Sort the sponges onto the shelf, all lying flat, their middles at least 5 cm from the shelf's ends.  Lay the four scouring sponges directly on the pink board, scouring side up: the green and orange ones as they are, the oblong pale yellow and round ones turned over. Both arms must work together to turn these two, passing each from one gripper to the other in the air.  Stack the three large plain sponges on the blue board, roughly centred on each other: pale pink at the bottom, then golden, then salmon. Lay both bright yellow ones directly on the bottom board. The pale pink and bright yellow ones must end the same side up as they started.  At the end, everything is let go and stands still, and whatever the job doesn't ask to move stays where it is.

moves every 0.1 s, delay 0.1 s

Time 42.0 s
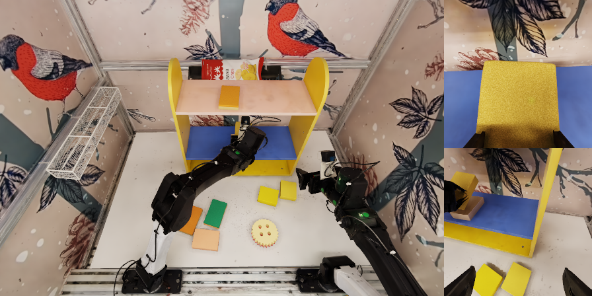C550 R580660364480537590598501522094 L523667409502544590600501497057

L499498505502498499490
L501497502
L500497500
hold
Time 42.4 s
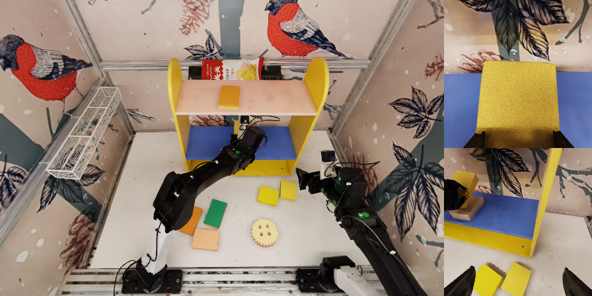C550 R580660364480537590598501522094 L522667411500542591600500500057

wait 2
L501501501501500499490
L502502502503500498490
L501511502
L500523501
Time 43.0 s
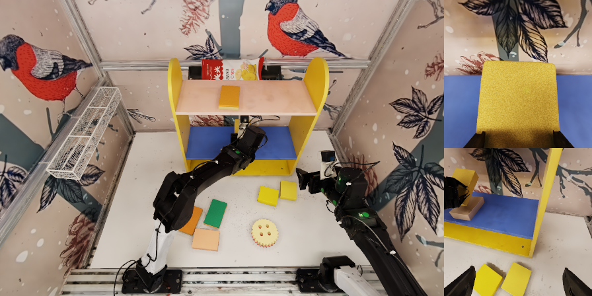C550 R580660364480537590598501522094 L523665412501539592600497500057

L498534499498500502490
L497535498496500503490
L497529498497500503514
L497525498497500503507
